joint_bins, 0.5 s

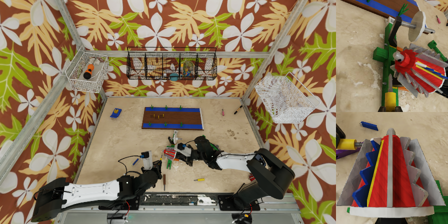R joints 41 88 31 22 -32 -21, 219 8 70, 16 85 -51, 98 -19 -1, 14. L joints -74 46 10 2 -40 -59, 171 106 96, 79 -43 -44, -16 -83 53, 10. Camera -109 64 874, 63 0 -78, 0 -100 1

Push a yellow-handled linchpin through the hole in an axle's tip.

128 128 128 128 128 128 0 129 128 129 127 129 129 0
